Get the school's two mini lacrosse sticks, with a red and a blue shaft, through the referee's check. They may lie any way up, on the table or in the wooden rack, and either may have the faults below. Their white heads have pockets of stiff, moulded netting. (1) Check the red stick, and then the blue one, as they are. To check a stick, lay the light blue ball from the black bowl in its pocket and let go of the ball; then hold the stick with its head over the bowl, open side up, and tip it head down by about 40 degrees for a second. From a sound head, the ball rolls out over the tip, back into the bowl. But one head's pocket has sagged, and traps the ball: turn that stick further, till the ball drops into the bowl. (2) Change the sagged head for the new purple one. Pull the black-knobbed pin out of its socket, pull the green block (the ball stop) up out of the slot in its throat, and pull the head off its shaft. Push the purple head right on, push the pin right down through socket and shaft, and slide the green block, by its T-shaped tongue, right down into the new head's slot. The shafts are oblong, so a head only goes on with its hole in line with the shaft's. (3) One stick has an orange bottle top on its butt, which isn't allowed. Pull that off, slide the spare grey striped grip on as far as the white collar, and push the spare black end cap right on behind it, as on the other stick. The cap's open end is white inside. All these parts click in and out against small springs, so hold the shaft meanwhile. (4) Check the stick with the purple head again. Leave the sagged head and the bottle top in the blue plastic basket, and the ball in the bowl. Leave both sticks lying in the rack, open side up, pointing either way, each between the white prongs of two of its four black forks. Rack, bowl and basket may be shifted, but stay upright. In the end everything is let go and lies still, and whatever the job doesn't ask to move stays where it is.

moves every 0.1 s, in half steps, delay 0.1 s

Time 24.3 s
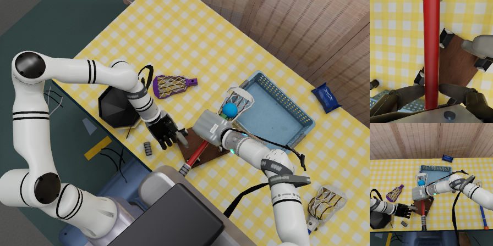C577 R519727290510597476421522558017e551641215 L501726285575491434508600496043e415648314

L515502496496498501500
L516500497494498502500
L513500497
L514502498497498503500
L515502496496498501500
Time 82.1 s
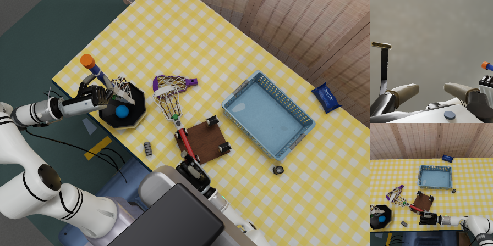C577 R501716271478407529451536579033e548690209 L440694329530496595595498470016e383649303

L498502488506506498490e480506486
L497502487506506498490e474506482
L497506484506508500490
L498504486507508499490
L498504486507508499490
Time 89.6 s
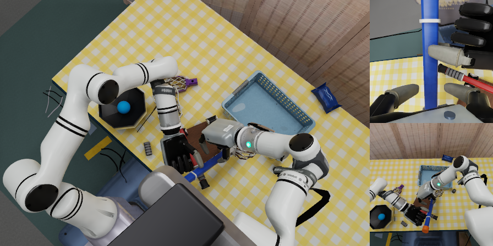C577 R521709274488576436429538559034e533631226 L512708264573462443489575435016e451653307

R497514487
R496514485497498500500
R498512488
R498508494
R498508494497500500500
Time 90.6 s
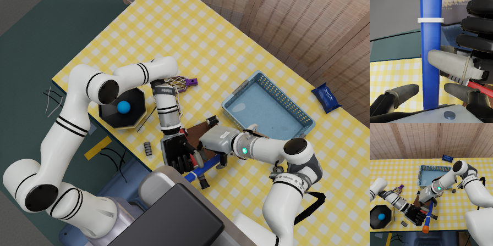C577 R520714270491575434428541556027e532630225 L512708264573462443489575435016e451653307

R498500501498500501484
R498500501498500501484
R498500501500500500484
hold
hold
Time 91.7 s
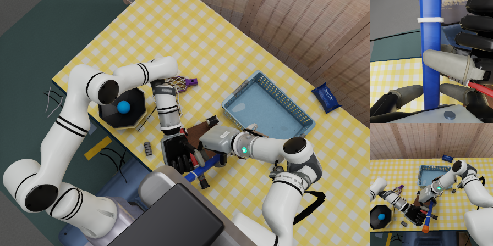C577 R520714270491575434428541556020e532630226 L512708264573461443489575435031e451653307

hold
L500504503
hold
R500504494490514506490 L476502521503498500500
R501506492481526511490 L453500537506494498500
R507510489481526511490 L461488556512484495500
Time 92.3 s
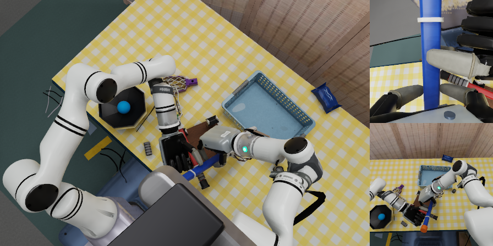C577 R519714270484571431431542559020e533631226 L509708266572461443490576436032e449651308

R507508489483522511490 L482474565516478491500
R505508490485518510490 L495470559515480490500
R506508492484518509490 L500470558515480490500
R504508492482522510490 L502466561517476489500
R504508492487518509490 L501470554515480490500
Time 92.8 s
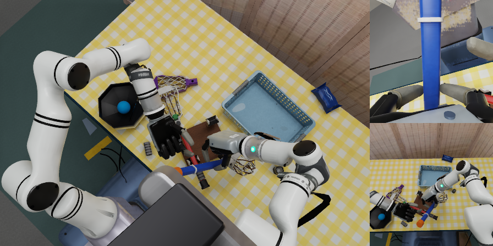C577 R520716268464558427439545565020e537637226 L505702280578462451506583445032e437640310

R505508490487518509490 L501468554515480490500
R505506493482522510490 L502464558518476487500
R506506492485518507490 L503470550515480490500
R506506492485518507490 L503470550515480490500
R504506492482524510490 L505464556518476487500
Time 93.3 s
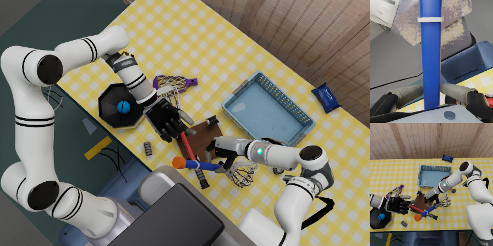C577 R521717267447544428447550569020e540642226 L505694293583461459522589459032e427630308

R506508492487516509490 L506470550515480490500
R505506493487518509490 L505472549512480490500
R505506493482524510490 L505466556518476487500
R505506493485518507490 L503472547515480490500
R506506492485518507490 L505470546515480490500
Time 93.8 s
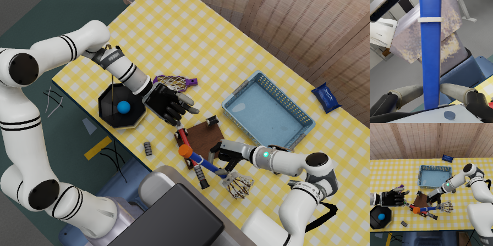C577 R521718265431529434456556571020e542645225 L507686306585458469537590478032e419623304

R505504493482524510490 L504466554517476489500
R506506492487516509490 L505472546512480490500
R506506495487518509490 L503472544513480491500
R506506495481524511490 L506466553518476487500
R508506494485518507490 L503472544515480490500
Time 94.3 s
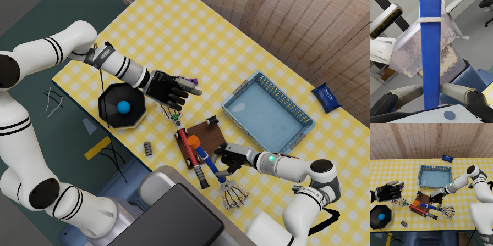C577 R522719265418515445464562570021e545648224 L508679317586454478547588496032e414619301

R508506494487518506490 L502474543513480491500
R507504496481526511490 L506466553518476487500
R509506495485518507490 L503474544512480490500
R508506494487516506490 L502476543511480491500
R507504496482522510490 L504466551517476489500
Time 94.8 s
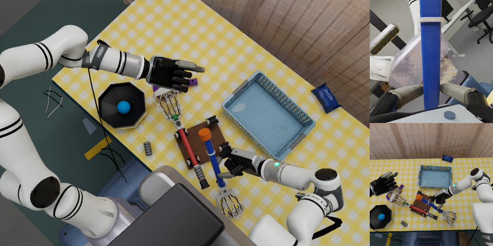C577 R524720264409502459472569566021e547650222 L509673328584448486554583517032e409616298

R509506495488516508490 L502472546513480491500
R508506494487518509490 L501474544512480492500
R507504496481524511490 L501468554518476490500
R509506495485518507490 L502472546512480490500
R510506497487518506490 L500474547509480489500
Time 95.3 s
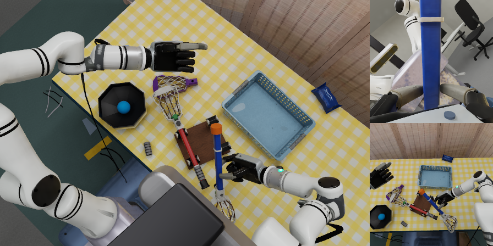C577 R526721263403490477477576560021e549652220 L510665339582443492556574539032e406616298

R512504498482524510490 L503468553517478489500
R512506495487518506490 L500476547509480492500
R509504495487518506490 L499478548508480491500
R512504498482524510490 L501470554518478490500
R510504497485518507490 L500472547509480489500
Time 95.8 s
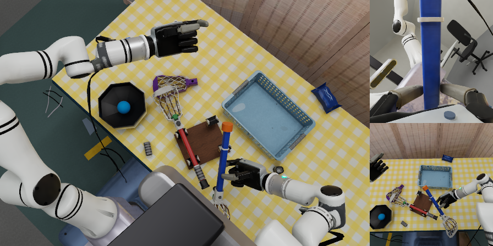C577 R528722263402481496482583553021e550651219 L510658351579438495552562558032e406619300

R509504495485518507490 L501468544509482489500
R509504495482524510490 L500464552518478490500
R509504495488518508490 L499470545513482491500
R509504495488518508490 L499470545515484493500
R510504497482524510490 L500464552522480495500
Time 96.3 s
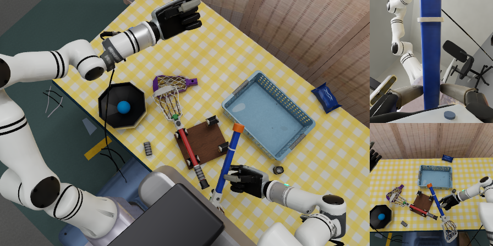C577 R530723263405475516484588545021e551651218 L510651363574433499546550574032e412619301

R508506494485518507490 L499468545518484493500
R508504494487518506490 L500472540516486494500
R507502496485520507490 L498474541519484497500
R508502494485518507490 L495468541517484496500
R505502496493510504490e508494491 L499482524510492497500
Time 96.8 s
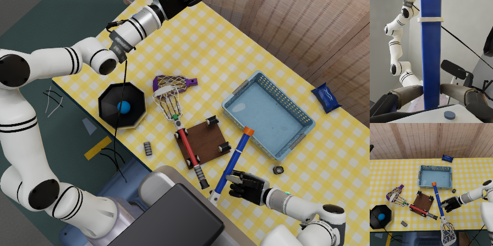C577 R531724262411472536485592535021e552649217 L509643374572431498535535587032e418622304

R503502497495508504490 L498486520509494498500
R503500497494510505490 L498488520510492499500
R503500495493510504490 L496484520510492499500
R505500496494508502490 L497488515508494501500
R503500497494506502490 L498490513507494502500
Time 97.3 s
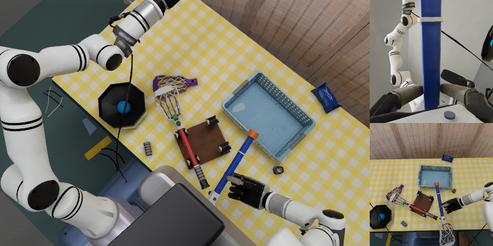C577 R532725261416471545485594531021e553647215 L509639379572431497530527592032e422623305

R502500499495506504490 L499490511506496500500
R502500499497506503490 L499490511507496499500
R503500497497506503490 L499490511507496499500
R503502497496504501490 L499494508
L501496504
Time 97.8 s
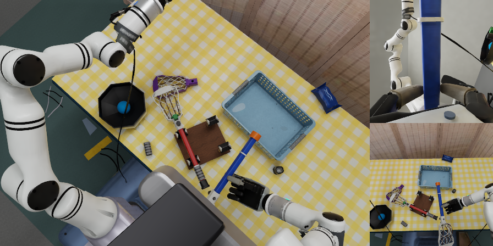C577 R533725261419471550484595528021e553647215 L508637382572431496526522594032e423624305

hold
hold
hold
R503502495491514505490 L495484522514490504500
R508504494482526510490 L488468544528482505500
R509504492478530514490 L477460551532480507500
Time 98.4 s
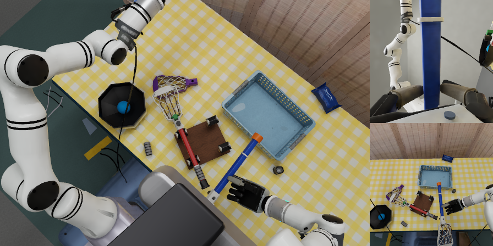C577 R533725261423472557483595525021e553646215 L507635385574433494522516596032e425625306

R509502495479530512490 L478464545533482511500
R509504492479530512490 L476468536531484515500
R509504492479530512490 L475474529532486520500
R509504492479530512490 L475492511529490525500
R509502495479530512490 L478504493526496528500
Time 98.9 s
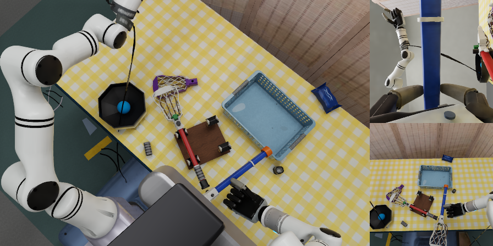C577 R536727259445478581477597511021e552642214 L502627394583446488508489599032e428629308

R508502494482528513490 L486522468516504528500
R506502495483524511490 L489534449510510528500
R506502495487520509490 L494534453507510523500
R505500496490518506490 L497532453500510518500
R506502495488518508490 L500538448497512518500
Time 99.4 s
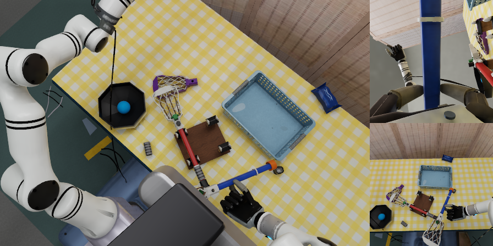C577 R537727258467487593468595502021e551639214 L500634385592467478517482597032e423625306

R506502495487518509490 L504542439496514520500
R503500497494512505490 L503524461496510511500
R502498499494512505490 L503522461495510510500
R505500496489518509490 L505534451493514514500
R505500496488520510490 L508544441490516516500
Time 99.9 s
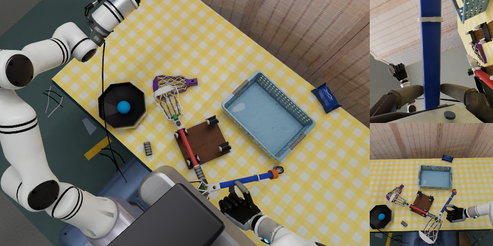C577 R539728257482494598462593498021e550637214 L501643373593478469529489595032e419620302

R503500497492512506490 L505528462493510511500
R503500497493512504490 L506526461493510511500
R505500496490516506490 L507534449490512513500
R505500493488518510490 L509544440487516516500
R503500497492512506490e504492492 L505526462493510511500
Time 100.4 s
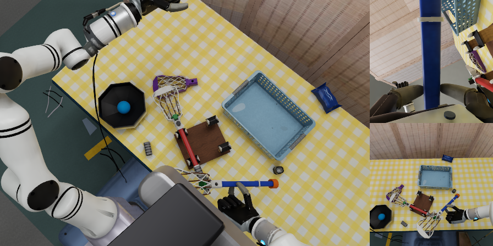C577 R540728255496503600455589496021e549635214 L503652361591485461540501592032e416616299

R502500496492512506490e501490492 L505526462493510511500
R502500496491516508490 L508534451489514512500
R503500495489518509490 L512546440486516514500
R503498497492512506490 L506530461492510509500
R503498497494512508490 L506528461492510509500
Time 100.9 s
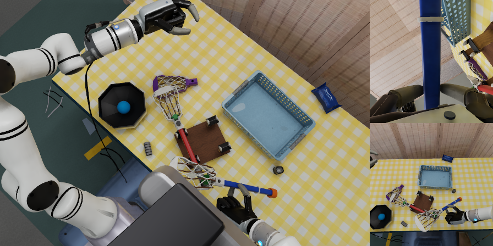C577 R541729254509512599449586495021e549632213 L505661349587490452549514586032e415614297

R503500495491518511490 L507534452489514512500
R503500495489520512490 L512544440486518514500
R502498496492512506490 L506528464492510509500
R503498497494512505490 L506528464492510509500
R503498495492516509490 L508536454488514513500
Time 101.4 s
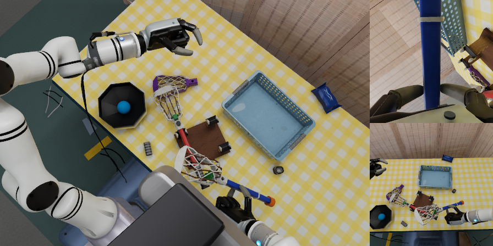C577 R541729253521520596441581496021e548631214 L507669339583492444556527579032e415613296

R503498495489520512490 L511544438486518514500
R502498499492512506490 L506528461492510509500
R502498499495510507490 L507530462492510509500
R503498495492516509490 L510538453489514512500
R504498492489520512490 L512546437486518514500
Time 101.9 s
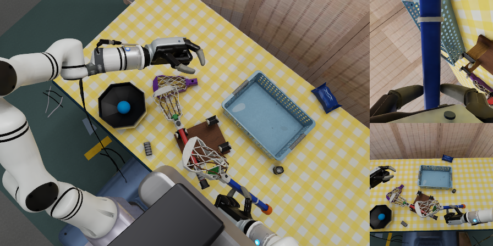C577 R542729252532530590435576498021e547629214 L509677328577493437560540569032e417613296

R502498496494512508490 L508530459492512509500
R500498497495512507490 L509530461492510509500
R502498496492516512490 L510538453486512512500
R503496495490518513490 L512546437486518514500
R503496497495510507490 L508532459492512509500
